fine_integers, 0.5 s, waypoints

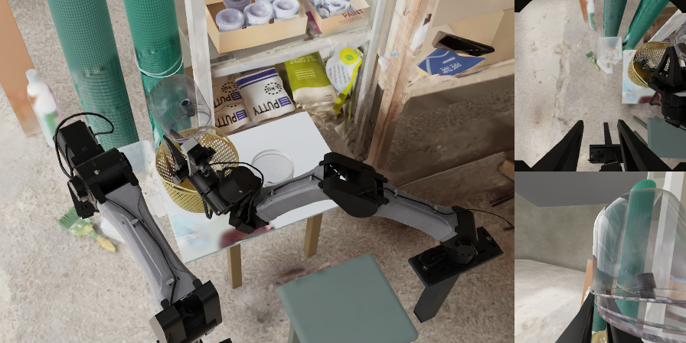R 411 194 583, 84 30 44, 26 -95 15, 15. L 274 367 651, 50 -1 -86, -3 -100 -1, 50. Camera -409 373 1566, 54 -25 -80, -42 -91 0
41109,19385,58339,-15308,-3961,-25354,1543,27448,36657,65103,30312,-460,8204,4952

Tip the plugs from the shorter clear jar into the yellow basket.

40959,19520,58323,-15103,-4047,-25336,0,27438,36654,65114,30307,-464,8234,5000
